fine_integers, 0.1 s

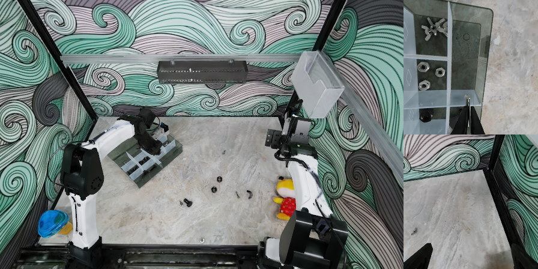R 400 -400 245, 76 -15 -64, -20 -98 0, 92. L 426 133 100, 11 -26 -96, -59 -79 15, 4. Camera -109 -85 866, 64 1 -76, 1 -100 -1
39995,-39958,24469,27563,-2763,13015,9160,42604,13345,10018,27717,-8946,2748,372

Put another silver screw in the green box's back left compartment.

39995,-39951,24474,27562,-2762,13008,9160,41319,16330,11838,27041,-9722,2265,0
